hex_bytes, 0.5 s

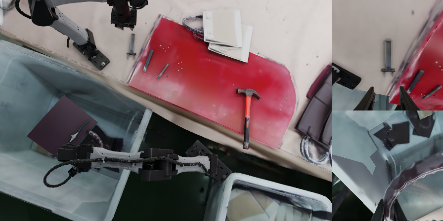R -300 962 -32, -15 99 1, -66 -10 75, 14. L -170 877 512, -1 100 0, 100 1 -5, 38. Camera 990, 0 99 16, 100 0 0

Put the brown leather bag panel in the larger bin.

81080980780C8097F5FFF80080080080080080096A
